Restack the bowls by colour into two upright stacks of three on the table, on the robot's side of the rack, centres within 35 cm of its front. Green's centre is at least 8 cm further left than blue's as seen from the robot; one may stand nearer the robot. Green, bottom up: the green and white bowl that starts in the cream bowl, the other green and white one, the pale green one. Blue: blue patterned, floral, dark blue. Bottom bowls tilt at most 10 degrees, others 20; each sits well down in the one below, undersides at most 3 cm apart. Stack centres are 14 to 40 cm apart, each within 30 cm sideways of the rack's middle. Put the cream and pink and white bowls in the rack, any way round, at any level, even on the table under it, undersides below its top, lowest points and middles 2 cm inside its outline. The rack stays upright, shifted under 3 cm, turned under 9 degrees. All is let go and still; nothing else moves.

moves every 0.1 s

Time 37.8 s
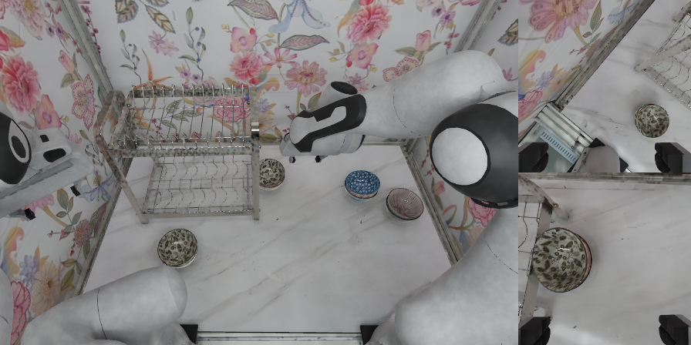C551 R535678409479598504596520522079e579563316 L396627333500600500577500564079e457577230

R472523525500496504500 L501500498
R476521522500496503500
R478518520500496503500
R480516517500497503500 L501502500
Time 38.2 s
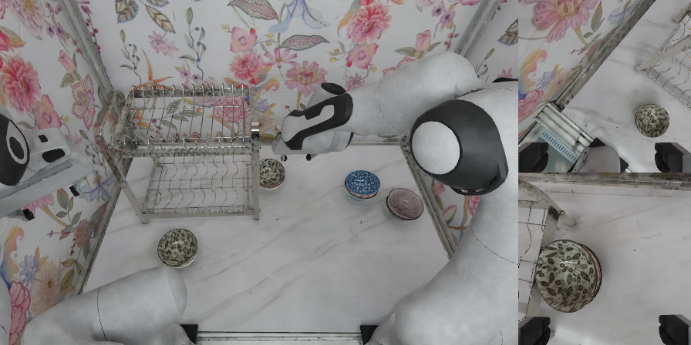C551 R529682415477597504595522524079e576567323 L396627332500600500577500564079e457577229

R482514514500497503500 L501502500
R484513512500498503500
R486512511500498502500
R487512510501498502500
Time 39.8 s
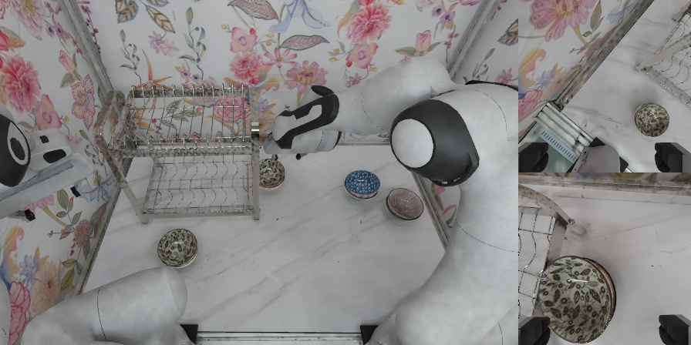C551 R523688420473596504593525527079e574572330 L396627332501600500577500564079e457577229

hold
R501498500
R501498499
R501498499
R501499499
R501499499
R501499499
R501499499
R501499499
R501499499
R501499499
R501499499
R501499499
R501499499
R501499499
R501499499
R500509499
R498520498
R496531498
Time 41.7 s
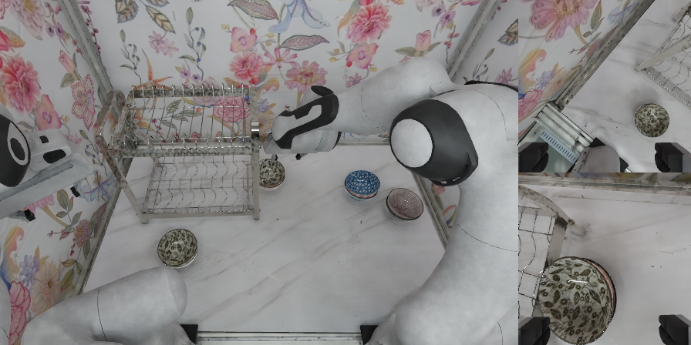C551 R523689420473596504593525527079e573573331 L396627332500600500577500564079e457577229

R494540499
R492543500
R492541501
R492532502
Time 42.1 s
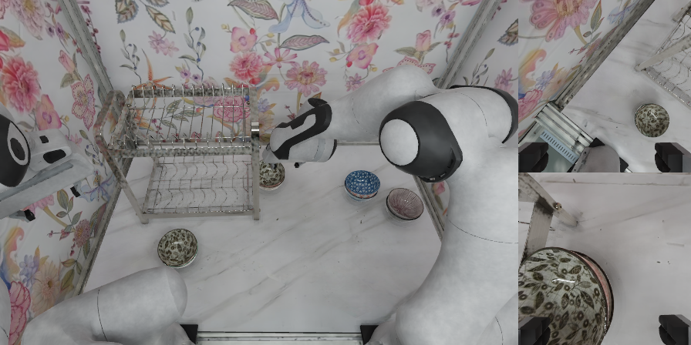C551 R522699419474597504593524527079e572577335 L396627332500600500577500564079e457577229

R493524504
R493514505
R493509506
R493506506
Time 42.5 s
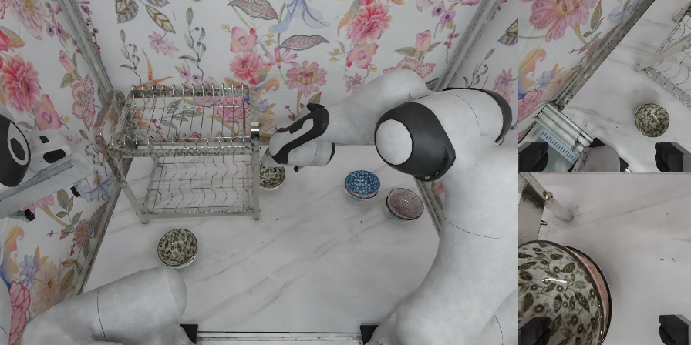C551 R522702419474597503593524527079e571578336 L396627332500600500577500564079e457577229

R493506506
R493507506501499502460
R494507505501499502460
R495507505500500501460
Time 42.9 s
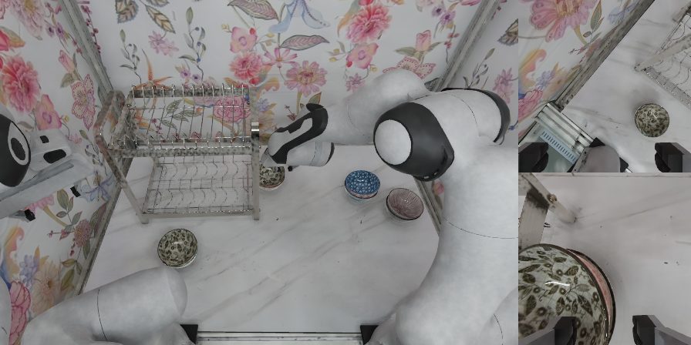C551 R521702419473596504593525527029e571579337 L396627332500600500577500564079e457577229

R497506504500500501460
R499503503500500501482
hold
hold
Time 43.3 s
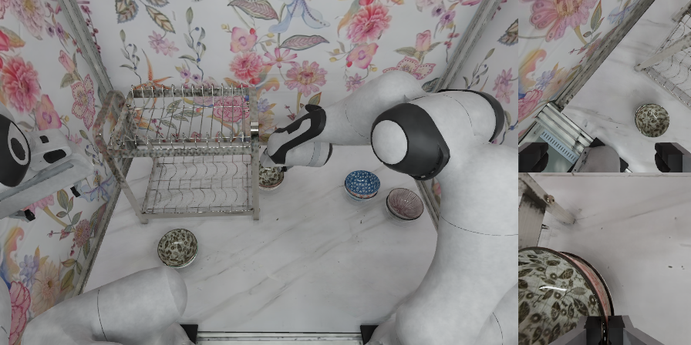C551 R520703420473596504593525528005e571580338 L396627332500600500577500564079e457577229

hold
R504484500
R507469500
R514449493499502500496
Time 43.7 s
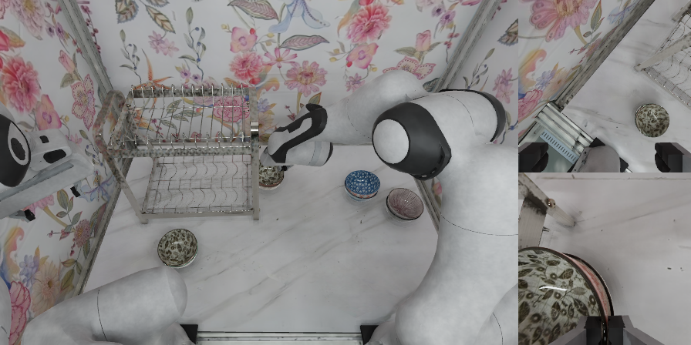C551 R520702421472596505593526527005e572579337 L396627332500600500577500564079e457577229

R521430484498504500496
R525436467498506500496
R528450451497508500496
R529468439497509499496
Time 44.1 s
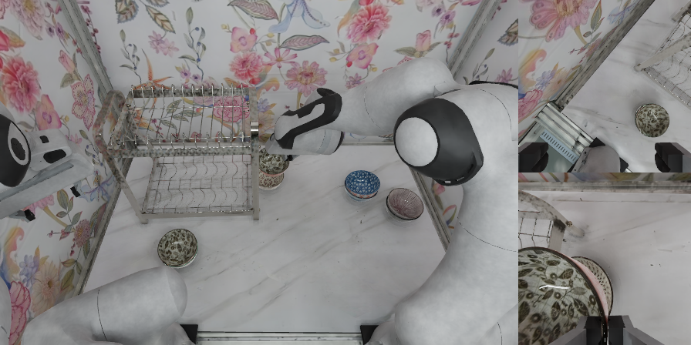C551 R524687418470595505593528523005e575571329 L396627332500600500577500564079e457577229

R524483444497507499496
R523491445497507499496
R522494446498508499496
R523496444499508499496
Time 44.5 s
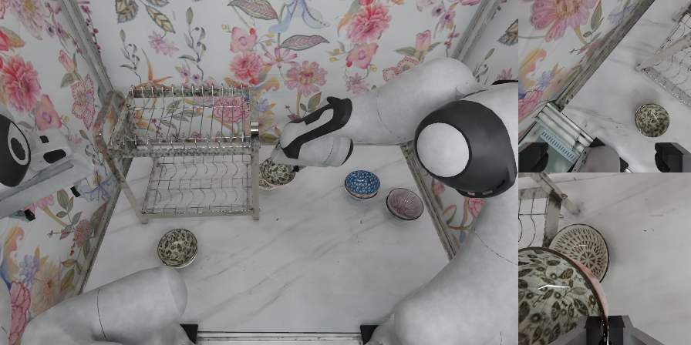C551 R528687405469595504594530516005e577565320 L396627332500600500577500564079e457577229

R520494453500506499496
R519494451500506499496
R518494449500506499496
R518496444500507499496
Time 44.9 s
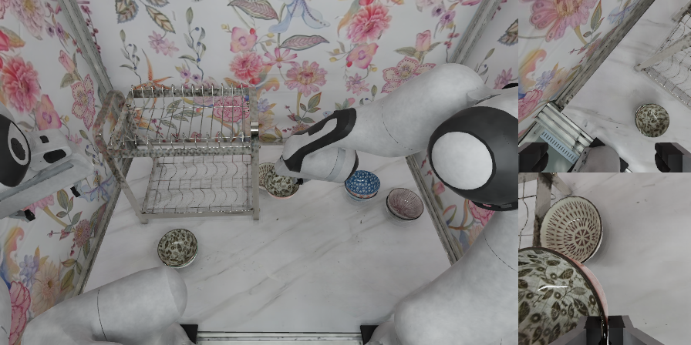C551 R531689393469595504595531510005e577562314 L396627332500600500577500564079e457577229

R517495452500505499496
R515497451500505499496
R513498450501506499496
R512500446501506499496
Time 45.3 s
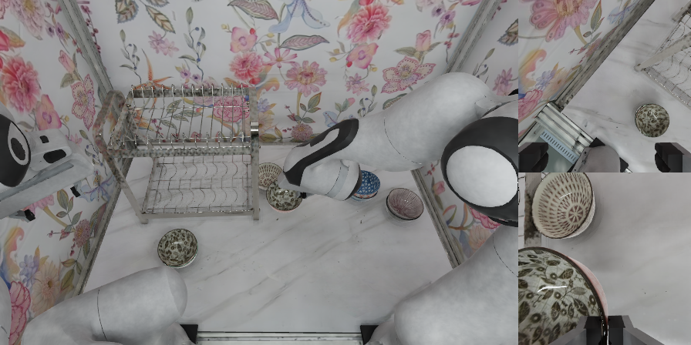C551 R532691381468595504595532503005e577560308 L396627332500600500577500564079e457577229

R511498454501505499496
R506498453501505499496
R501498453501505499496
R496499449501506499496
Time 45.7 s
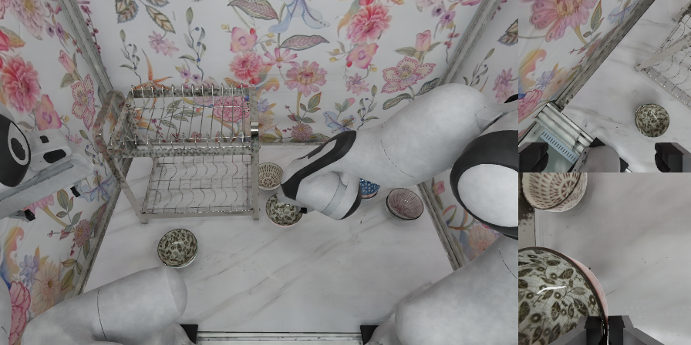C551 R531694369468594505594533497005e576559304 L396627332500600500577500564079e457577229

R498498458501504499496
R490497462501504499496
R483496467501505499496
R475496468501506500496
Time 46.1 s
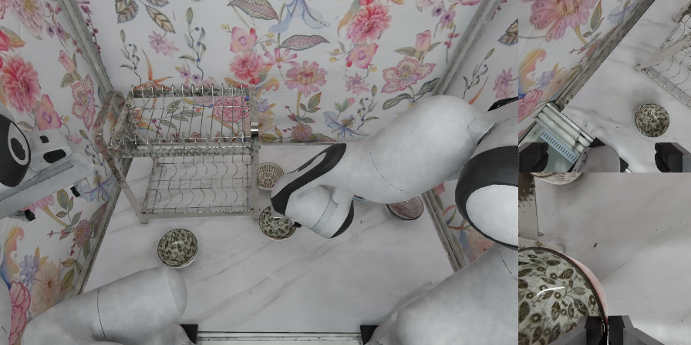C551 R525696359467594506594533493005e574558301 L396627332500600500577500564079e457577229

R481496474500506499496
R476498479500507499496
R471499485499508499496
R463500488499509500496
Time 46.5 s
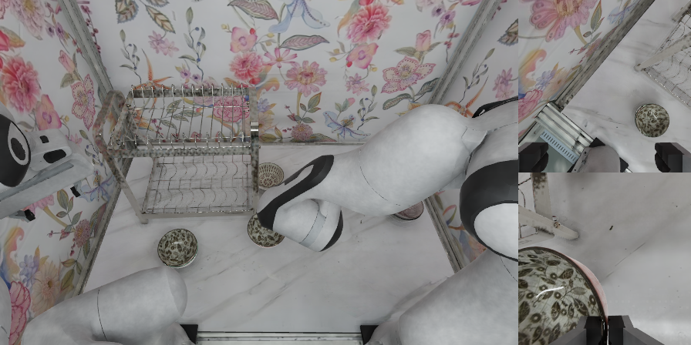C551 R517695353467594507594533489005e571559300 L396627332500600500577500564079e457577229

R467501492499508500496
R464504494499507500496
R462507496499507500496
R460508496499508500496
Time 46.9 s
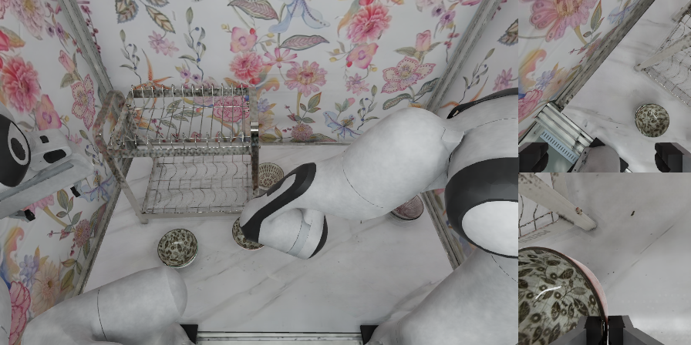C551 R506695350467594508592534483005e567560303 L396627332500600500577500564079e457577229

R465507497499507500496
R472512498499505500496
R481516500500504499496
R486517502500504499496
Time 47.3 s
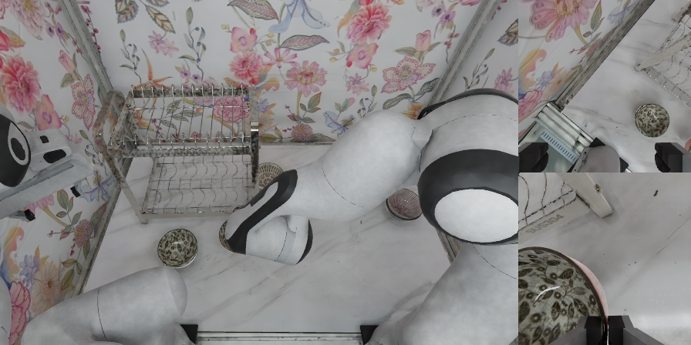C551 R497698349466594508592534479005e562564308 L396627332500600500577500564079e457577229

R489517502500504499496
R489514501500504500496
R490510500500503500496
R492508501
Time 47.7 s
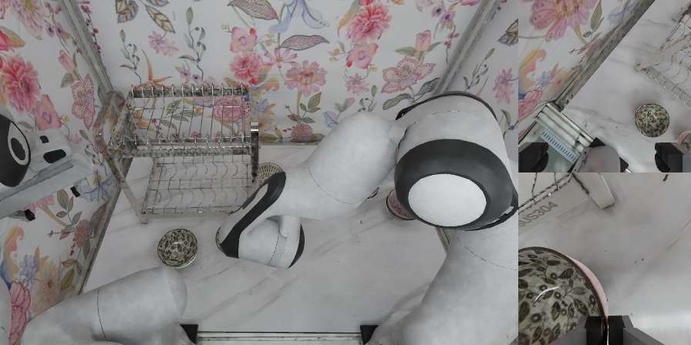C551 R494703348467594508591534478005e558568313 L396627332500600500577500564079e457577229

R494506502
R495505503501503500496
R495505503501503500496
R497503503
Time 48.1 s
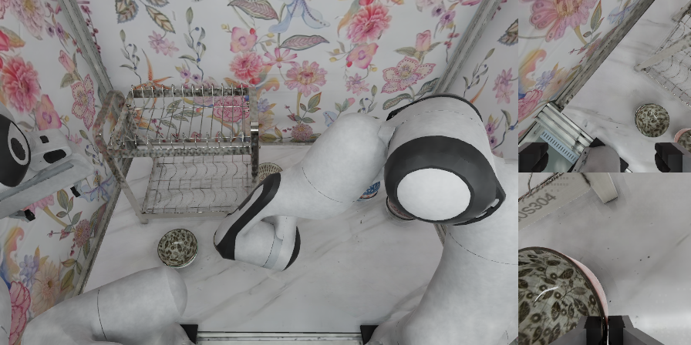C551 R492705348467594508591534477005e557570316 L396627332500600500577500564079e457577229

R498501503
R500499503
R500498503
R501497503
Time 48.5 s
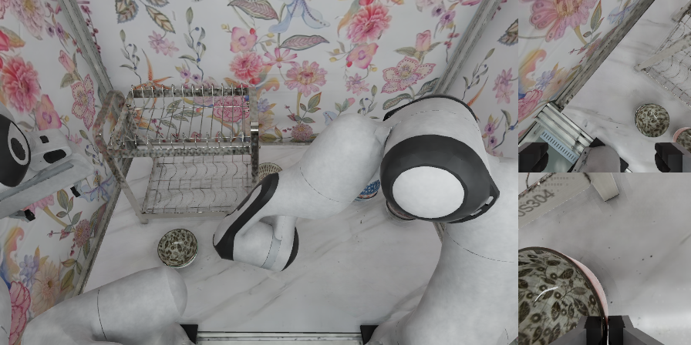C551 R492706348467594508591534476005e556570317 L396627332500600500577500564079e457577229

R501497502
R501498502
R501498501
hold
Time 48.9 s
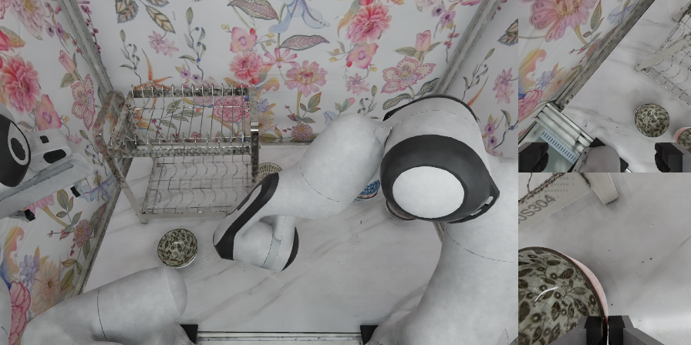C551 R492706349467594509591534476005e556570317 L396627332500600500577500564079e457577229

hold
hold
hold
R500506498499500500496
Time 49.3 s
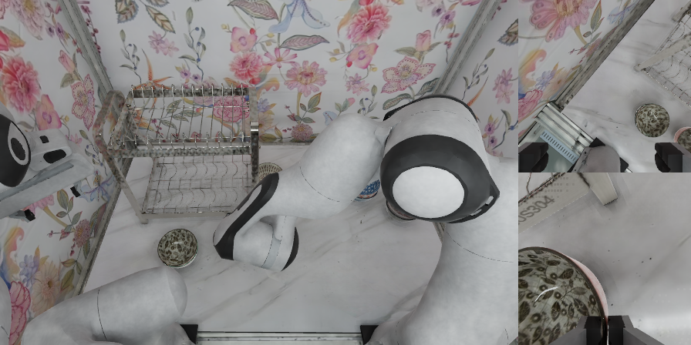C551 R492706349467594509591534475005e556571317 L396627332500600500577500564079e457577229

R500513497498500499496
R501513497e494508508
R501512498
R499509500
